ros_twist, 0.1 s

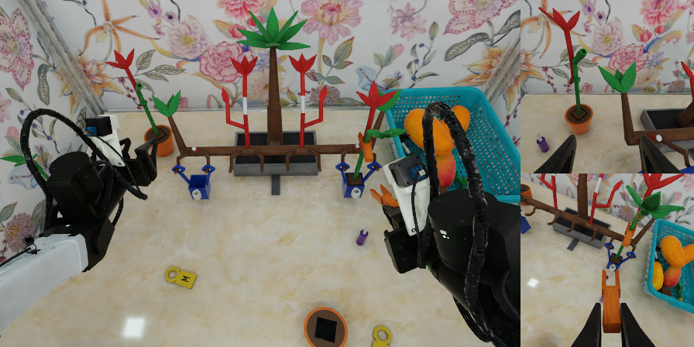R 255 -171 267, 82 19 -54, 35 -92 21, 13. L 437 291 214, 98 -15 -16, -13 -99 10, 61. Camera -2 -1 710, 59 7 -80, 4 -100 -5

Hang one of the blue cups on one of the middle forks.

right_twist: {linear: {x: 0.000, y: 0.000, z: 0.000}, angular: {x: 0.00, y: 0.00, z: 0.00}}
right_gripper: {position: 0.000}
left_twist: {linear: {x: -0.154, y: -0.150, z: -0.196}, angular: {x: -0.01, y: 0.10, z: 0.08}}
left_gripper: {position: 0.062}
